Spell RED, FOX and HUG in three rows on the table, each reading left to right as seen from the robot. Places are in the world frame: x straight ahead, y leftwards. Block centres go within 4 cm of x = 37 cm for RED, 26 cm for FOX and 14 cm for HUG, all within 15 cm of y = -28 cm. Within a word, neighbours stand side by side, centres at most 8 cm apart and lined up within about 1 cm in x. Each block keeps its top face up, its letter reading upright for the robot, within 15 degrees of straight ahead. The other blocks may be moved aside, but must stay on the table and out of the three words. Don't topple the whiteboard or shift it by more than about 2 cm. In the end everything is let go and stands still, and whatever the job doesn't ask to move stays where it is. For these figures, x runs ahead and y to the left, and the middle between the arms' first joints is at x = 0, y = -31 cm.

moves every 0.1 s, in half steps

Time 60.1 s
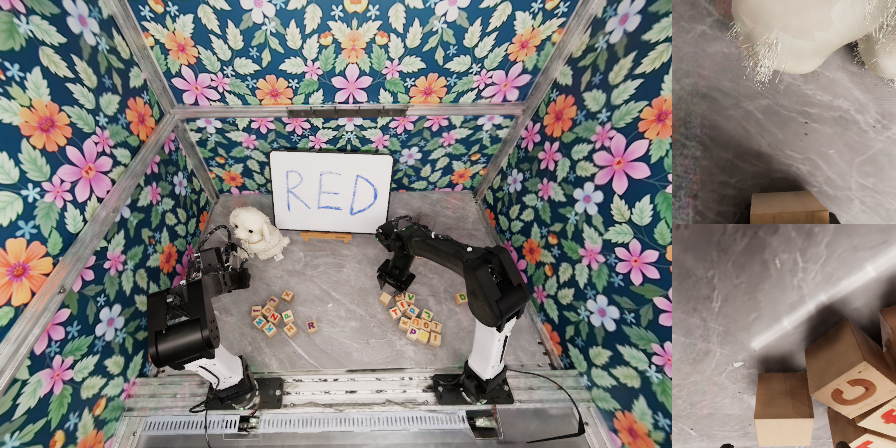C552 R539710345487597480579498439042 L417717362508584553599487506031

R491532495
R491530493
R491528493
R493526491
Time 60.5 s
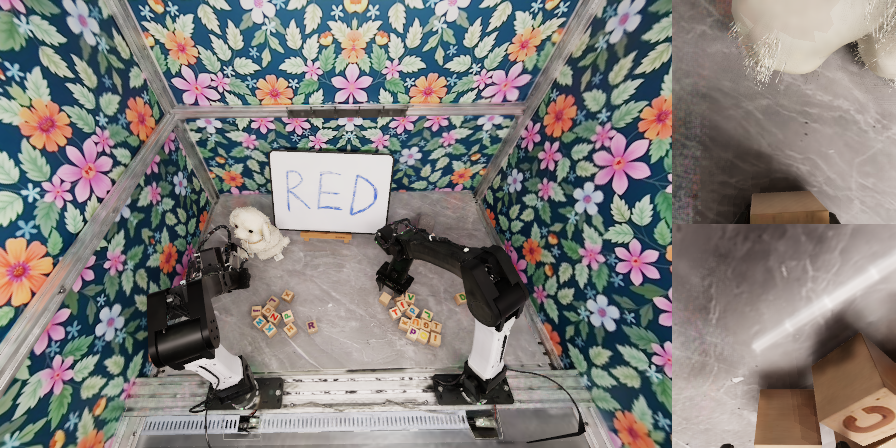C552 R539712344486597481580500439042 L417717362508584553599487506031

R493526491
R495526490
R495524490
R497526486498500498500
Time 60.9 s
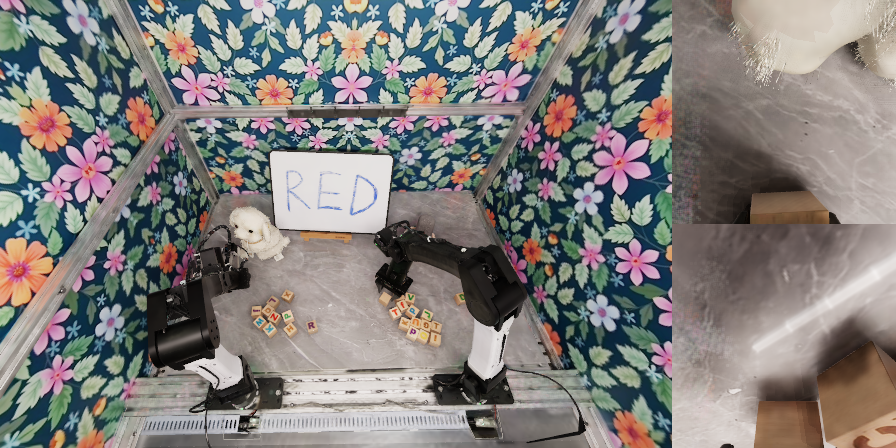C552 R538715344486597482580500440042 L417717362508584553599487506031

R497526486
R497522486
R497518488
R497514490
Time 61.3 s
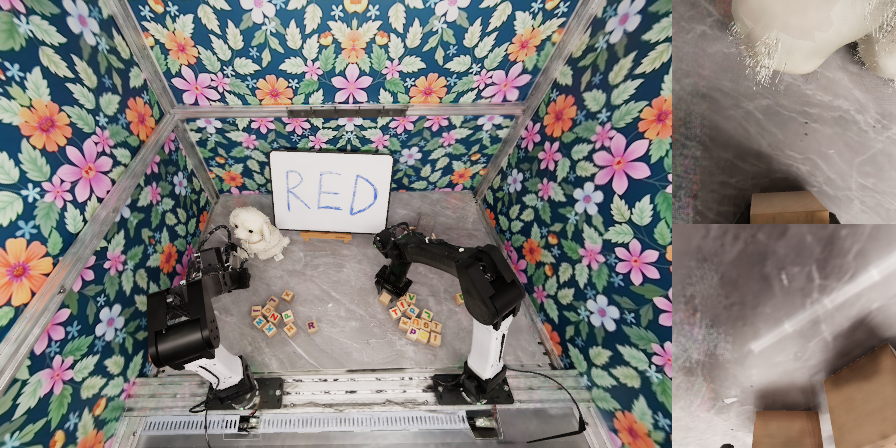C552 R538716344486597481580499440042 L417717362508584553599487506031

R497512490
R499512488
R499512488
R499510490
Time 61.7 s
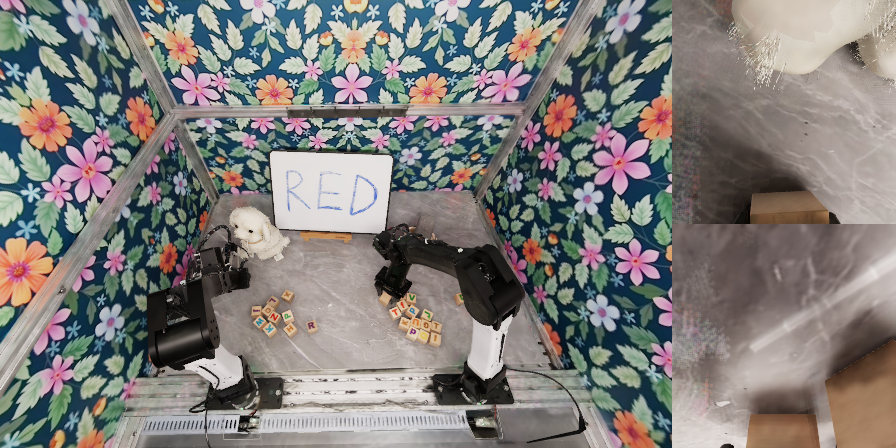C552 R538717342487597481580499440042 L417717362508584553599487506031

R498506496
hold
hold
hold
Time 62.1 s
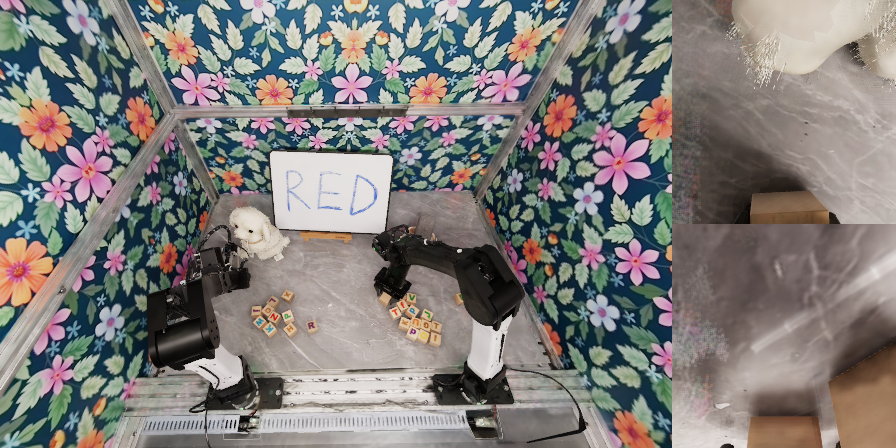C552 R537718342487597481580499440042 L417717362508584553599487506031

hold
R502500500500500498460 L505476489
R502500500500500498460 L510452477
R502500500500500498473 L523430472
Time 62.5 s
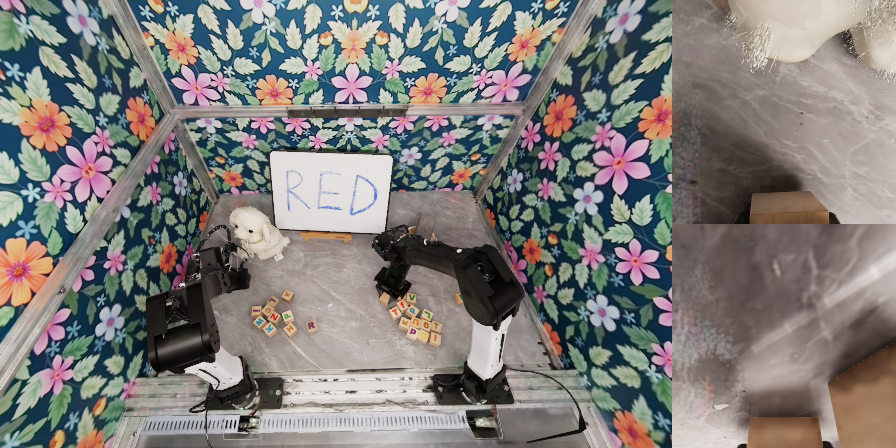C552 R537718342487597481580499439028 L418716361509585552599486506031

R502500500500500498472 L537414472502500504490
R502498500500500498472 L544422475
R502484500 L557450466496500504490
R500470500 L562472460493496507490
